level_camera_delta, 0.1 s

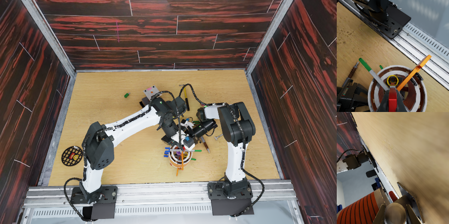R 80 893 331, -78 42 -46, 50 86 -7, 26. L 73 768 266, 49 73 -48, -72 3 -69, 8. Camera 936, 1 86 50, 100 -1 0

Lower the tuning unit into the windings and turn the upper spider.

R500502498504495499474 L500509495497502502492
